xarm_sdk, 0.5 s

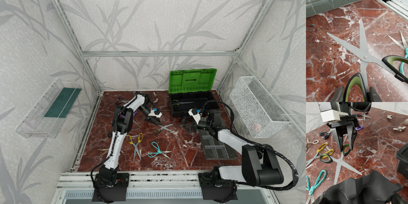R 309 -146 151, 41 83 -37, 83 -51 -23, 73. L 346 28 84, -48 -69 -55, -83 55 4, 30. Camera -111 52 879, 63 1 -77, 0 -100 -1
right.set_servo_cartesian([308.5, -145.9, 150.7, -147.9, -64.0, 29.0])
right.set_gripper_position(672)
left.set_servo_cartesian([345.6, 28.0, 84.1, 176.1, -56.6, -120.1])
left.set_gripper_position(274)

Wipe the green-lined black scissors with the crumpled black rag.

right.set_servo_cartesian([308.3, -145.9, 150.5, -147.8, -64.0, 29.0])
right.set_gripper_position(308)
left.set_servo_cartesian([345.8, 27.8, 90.6, 178.0, -56.0, -121.7])
left.set_gripper_position(0)
